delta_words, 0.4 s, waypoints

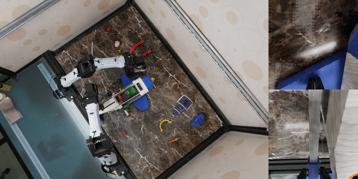R -244 1254 92, -8 100 -5, 54 1 -84, 19. L -20 1321 286, 7 94 -33, 39 -33 -86, 2. Camera 1346, 0 99 15, 100 0 0

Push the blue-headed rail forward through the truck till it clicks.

R left 4 down 2 near 1 tipaway 2 cw 1 tipright 2 close 1 L right 1 down 28 near 10 cw 1 tipleft 1 close 1
